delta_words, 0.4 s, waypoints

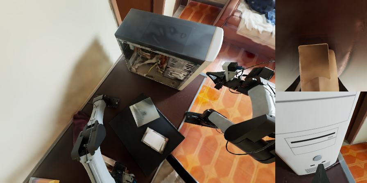R 352 531 259, -69 30 66, 70 1 72, 0. L -204 695 -286, -27 96 -1, -36 -11 -92, 45. Camera 713, -11 95 30, 99 11 0

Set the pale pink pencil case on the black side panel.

R right 0 tipaway 0 L right 1 up 6 near 1 tipnear 1 close 13
